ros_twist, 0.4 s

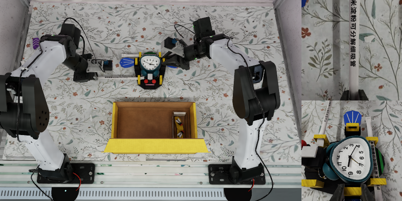R 425 -51 65, 1 83 -56, 100 -1 0, 24. L 361 222 47, 1 -34 -94, -100 1 -1, 10. Camera -6 11 867, 31 -1 -95, 1 -100 1

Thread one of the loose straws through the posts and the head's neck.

right_twist: {linear: {x: 0.000, y: 0.000, z: 0.000}, angular: {x: 0.00, y: 0.00, z: 0.00}}
right_gripper: {position: 0.015}
left_twist: {linear: {x: -0.001, y: -0.068, z: 0.000}, angular: {x: 0.00, y: 0.00, z: 0.00}}
left_gripper: {position: 0.007}
